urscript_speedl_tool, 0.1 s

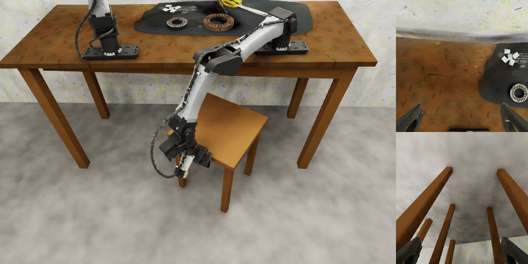R -18 871 621, 22 97 10, -83 13 55, 93. L -379 227 1146, 1 89 46, 100 -3 4, 93. Camera 539, -2 75 67, 100 2 0

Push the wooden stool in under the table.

speedl(in_tool([-0.037, -0.111, 0.028, 0.19, -0.19, -0.09]), a=5) # right
rq_move(1) # right
speedl(in_tool([0.000, 0.000, 0.000, 0.00, 0.00, 0.00]), a=5) # left
rq_move(0) # left
